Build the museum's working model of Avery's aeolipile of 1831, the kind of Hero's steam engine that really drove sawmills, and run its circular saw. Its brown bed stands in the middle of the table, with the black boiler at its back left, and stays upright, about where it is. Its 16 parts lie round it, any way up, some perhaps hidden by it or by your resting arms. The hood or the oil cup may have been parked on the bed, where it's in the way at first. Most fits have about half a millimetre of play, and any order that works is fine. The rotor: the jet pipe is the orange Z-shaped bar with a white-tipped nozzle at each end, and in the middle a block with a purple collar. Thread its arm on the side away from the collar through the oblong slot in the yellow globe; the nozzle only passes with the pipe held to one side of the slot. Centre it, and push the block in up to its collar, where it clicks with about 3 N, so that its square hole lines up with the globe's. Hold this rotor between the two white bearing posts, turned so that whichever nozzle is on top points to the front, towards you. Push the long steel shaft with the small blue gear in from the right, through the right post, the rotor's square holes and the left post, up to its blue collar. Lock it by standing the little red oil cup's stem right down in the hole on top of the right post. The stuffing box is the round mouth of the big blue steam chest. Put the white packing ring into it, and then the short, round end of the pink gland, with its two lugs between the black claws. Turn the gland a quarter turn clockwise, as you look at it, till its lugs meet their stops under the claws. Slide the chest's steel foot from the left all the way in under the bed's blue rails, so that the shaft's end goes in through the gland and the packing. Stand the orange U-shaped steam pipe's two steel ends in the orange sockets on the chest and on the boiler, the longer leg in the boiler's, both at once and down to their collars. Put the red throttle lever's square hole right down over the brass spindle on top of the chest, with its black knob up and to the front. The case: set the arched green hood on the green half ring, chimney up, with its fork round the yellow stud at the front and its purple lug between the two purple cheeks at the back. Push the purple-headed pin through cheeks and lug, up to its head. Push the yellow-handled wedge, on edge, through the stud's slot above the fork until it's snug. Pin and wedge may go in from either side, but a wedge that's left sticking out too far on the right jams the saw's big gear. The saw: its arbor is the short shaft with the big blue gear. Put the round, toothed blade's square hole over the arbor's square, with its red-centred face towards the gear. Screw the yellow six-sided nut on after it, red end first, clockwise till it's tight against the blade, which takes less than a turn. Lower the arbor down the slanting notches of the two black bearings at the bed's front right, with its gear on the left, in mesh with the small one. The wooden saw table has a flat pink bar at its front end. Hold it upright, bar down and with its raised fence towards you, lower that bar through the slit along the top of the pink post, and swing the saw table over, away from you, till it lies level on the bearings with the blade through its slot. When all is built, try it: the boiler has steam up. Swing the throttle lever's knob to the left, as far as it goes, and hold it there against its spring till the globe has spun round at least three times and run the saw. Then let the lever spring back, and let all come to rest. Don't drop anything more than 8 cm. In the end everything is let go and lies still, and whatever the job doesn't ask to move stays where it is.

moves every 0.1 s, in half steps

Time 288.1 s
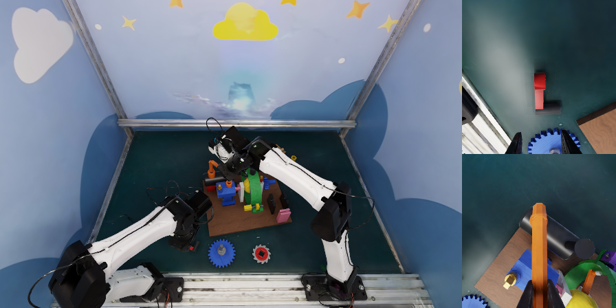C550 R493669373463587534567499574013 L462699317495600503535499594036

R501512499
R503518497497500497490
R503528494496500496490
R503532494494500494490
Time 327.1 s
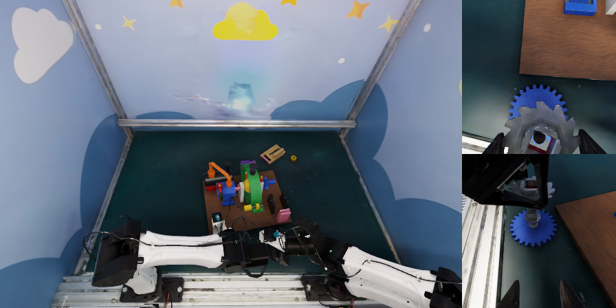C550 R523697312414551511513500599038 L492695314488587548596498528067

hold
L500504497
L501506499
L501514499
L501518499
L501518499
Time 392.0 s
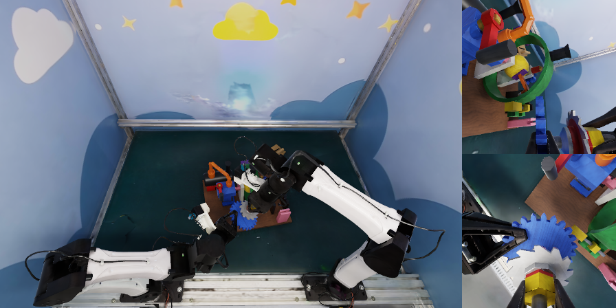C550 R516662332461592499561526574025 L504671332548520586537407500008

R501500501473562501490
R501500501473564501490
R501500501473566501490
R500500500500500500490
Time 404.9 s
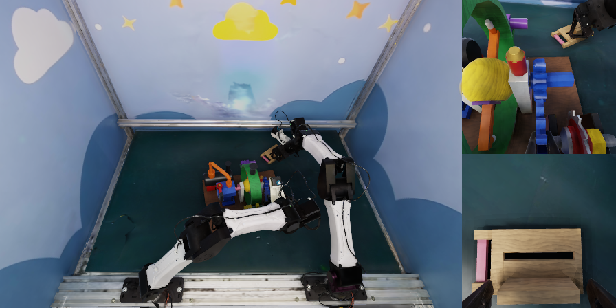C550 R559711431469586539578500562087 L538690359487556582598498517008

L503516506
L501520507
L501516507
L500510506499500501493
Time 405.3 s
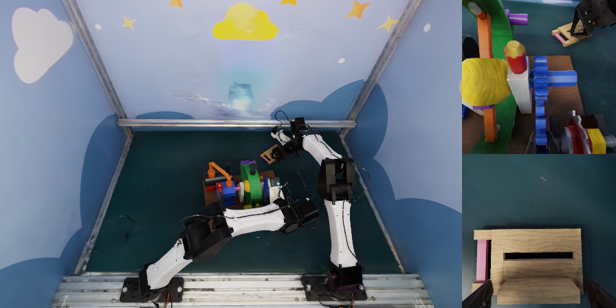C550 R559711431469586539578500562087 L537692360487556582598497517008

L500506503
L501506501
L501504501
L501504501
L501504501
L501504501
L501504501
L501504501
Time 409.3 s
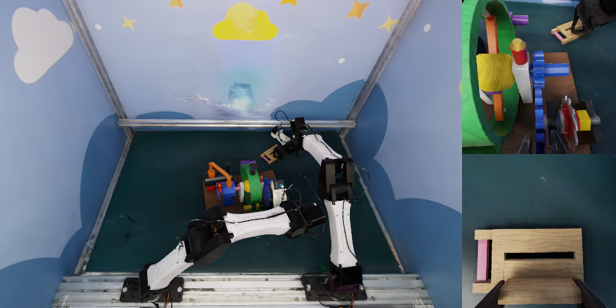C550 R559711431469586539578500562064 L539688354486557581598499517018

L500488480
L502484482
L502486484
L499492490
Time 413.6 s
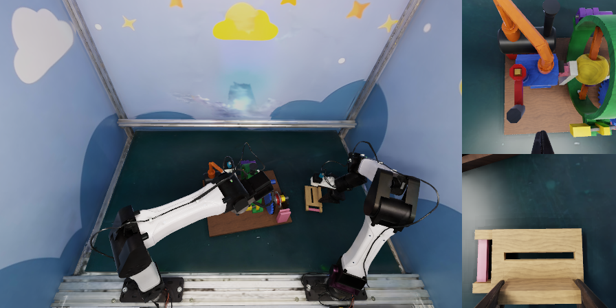C550 R595711372451587509514498599064 L499670347491583555598499517000

R497498491
R499498496
hold
hold
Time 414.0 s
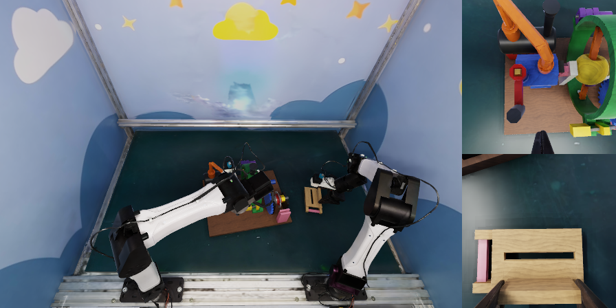C550 R594711371450586507514500599064 L499670347491583555598499517000

hold
R500500503
R501502504
R501506504
R500508506
R500510503
R500512503
R500512503
R500510506
R503510506
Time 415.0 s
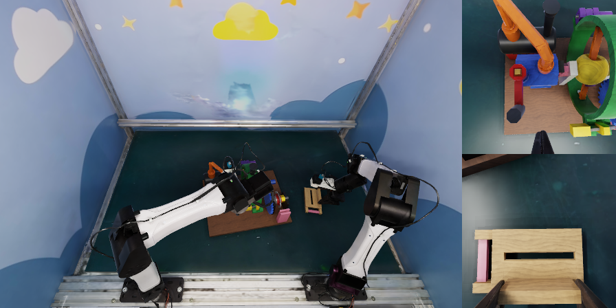C550 R594711370450586507514500599064 L499670347491583555598499517000

R503510506
R501510507
R503510506
R503508506
R503508506
R500500500500500500490
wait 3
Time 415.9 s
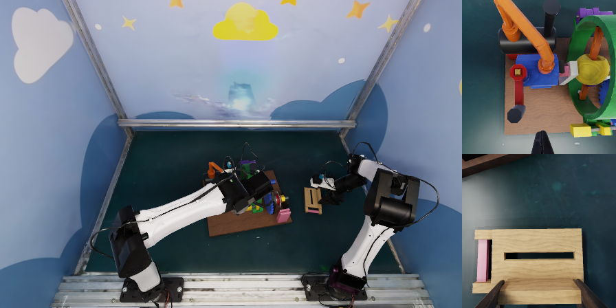C550 R594711370449586507514500599064 L499670347491583555598499517000

R500500500500500500516
R500500500500500500516
R501494493496500501513
R502486484491500503500
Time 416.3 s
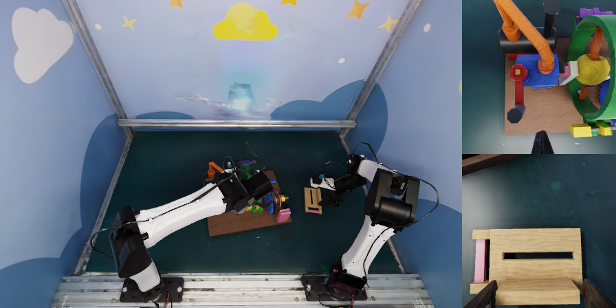C550 R594711370450586508514499599078 L499670347491583556598499517000

R507474479487502501500
R516462476483506500500
R520450480476516496500
R523446480470524490500
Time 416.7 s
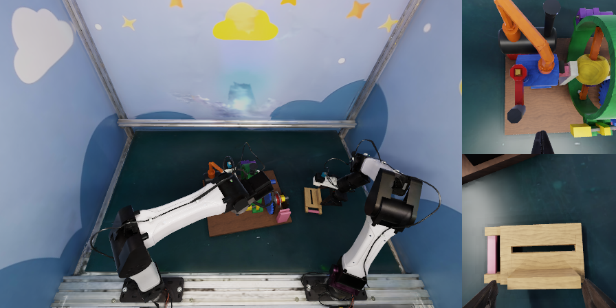C550 R596708369449586505518505598079 L499670347491583556598499517000

R516448482459538484495
R509452480449548480495
R506456480444560474486
R500460480441566471489
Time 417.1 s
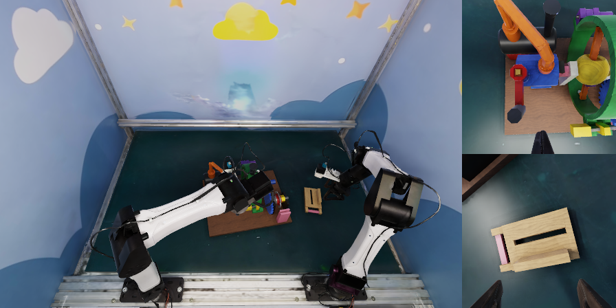C550 R598702370457590499540520589067 L499670347491583556598499517000

R499470479439574467481
R502474479439580464487
R504482482442584459485
R506488483445584456491
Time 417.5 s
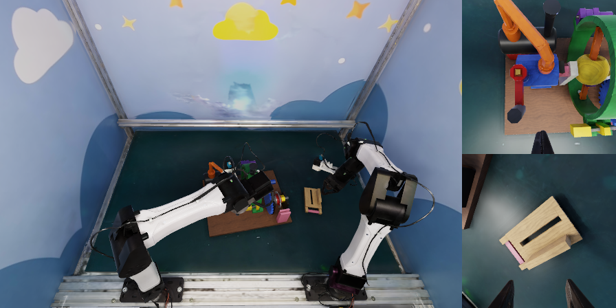C550 R597699370469594489572531562046 L499670347491583556598499517000

R504490487452584454492
R503492492458582454500
R500496494465580453500
R499500496469578452500
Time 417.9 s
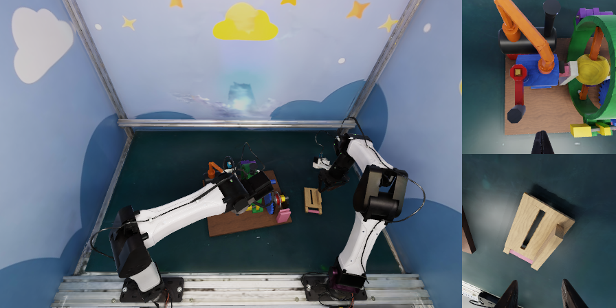C550 R595699370482596481594523526041 L499670347491583556598499517000

R499504496473572456500
R501504496478566457500
R506502494482552465500
R509498494487540470500
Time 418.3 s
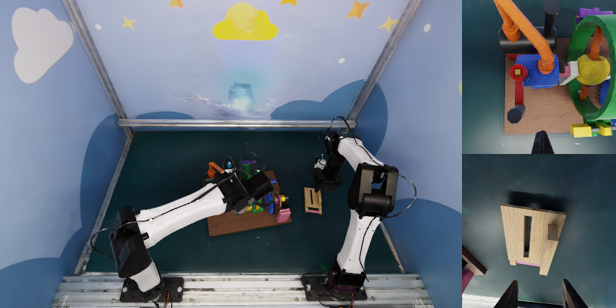C550 R594702370490596476599509495041 L499670347491583555598499517000

R510494496492526477500
R510492496494514483500
R509490497494506489500
R507490496496502490500
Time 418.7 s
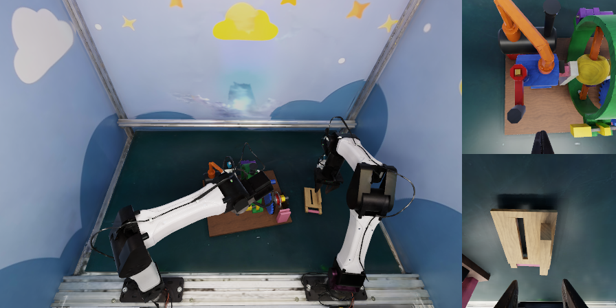C550 R594702370492596475599504487041 L499670347491583555598499517000

R507490496494500491500
R507492496496500493500
R506492497496500493500
R504496496
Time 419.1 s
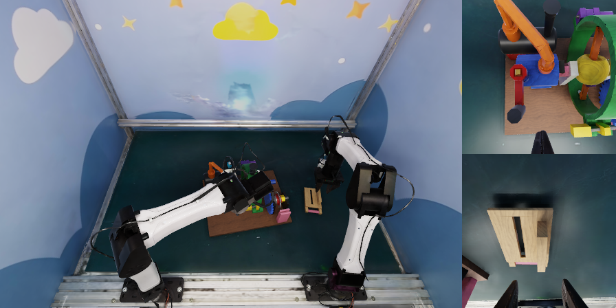C550 R595701370495596474599501486041 L499670347491583555598499517000

R503498497
hold
hold
hold
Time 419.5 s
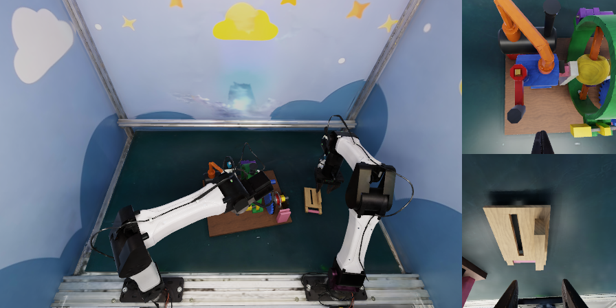C550 R595701369496596472599500486041 L499670347491583555598499517000

hold
R500510508504500501500
R500518514508500500500
R500532508507500501500
R500542503
R499542499
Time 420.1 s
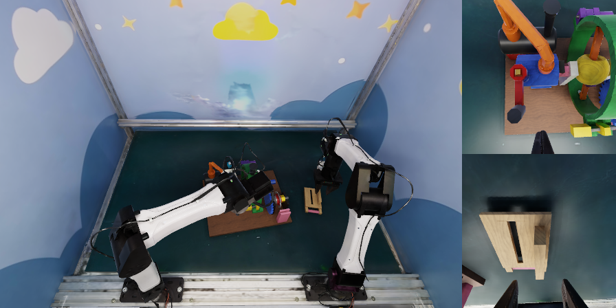C550 R595704369496596473599500486041 L499670347491583555598499517000

R499534499503500500500
R500530500
R499528499
R499528496501500501500
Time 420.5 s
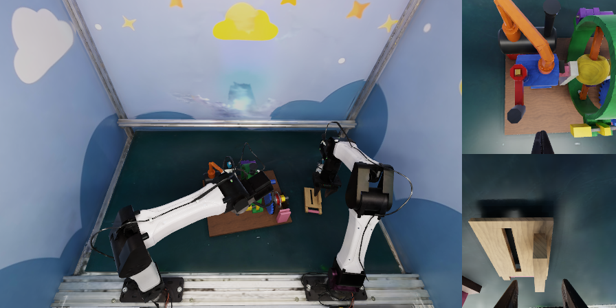C550 R595708369496596473599500486041 L499670347491583555598499517000

R499524496
R499524496
R499524496
R499518499
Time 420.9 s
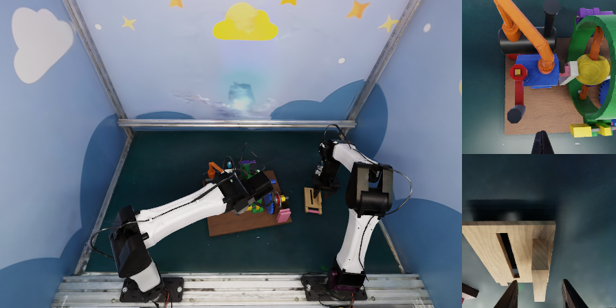C550 R595710368496596473599500486041 L499670347491583555598499517000

R499512501
R500510503
R499508501
R500508500
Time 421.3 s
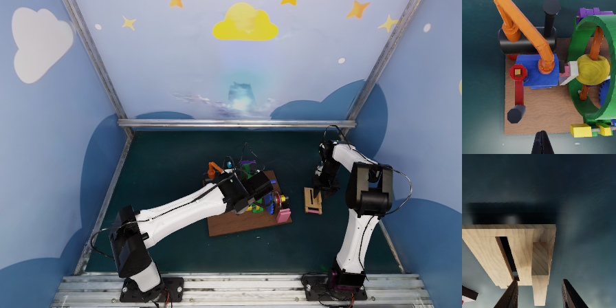C550 R595711368496596473599500486041 L499670347491583555598499517000

R499508499
R499504499
hold
hold
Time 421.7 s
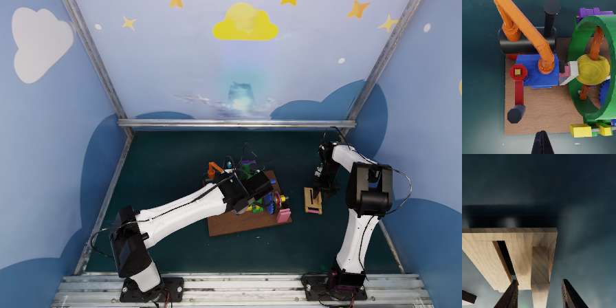C550 R595712368496596473599500486041 L499670347491583555598499517000

hold
hold
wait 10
R500498500500500500460
R500498500500500500460
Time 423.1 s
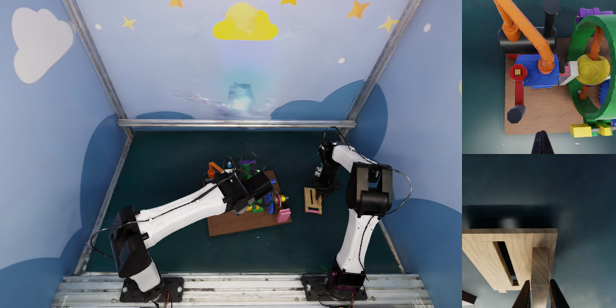C550 R595712368496596473599500486014 L499670347491583555598499517000

R500498500499500499482
R500498500500500500491
R500498500500500500491
R500498500500500500491
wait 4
R501486493496500499491
R501476487493500499491
R501454493499498496491
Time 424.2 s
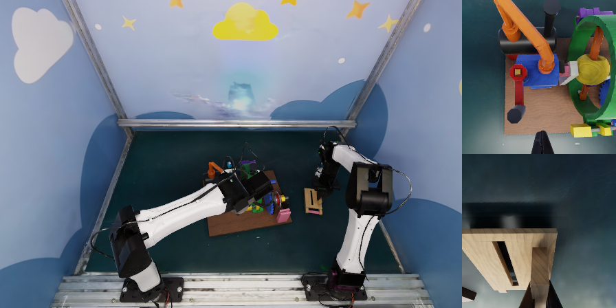C550 R595711366496596471599500486010 L499670347491583555598499517000

R501436504509494492491
R491408514530486482491
R483386520545478475491
R463370514565470466491
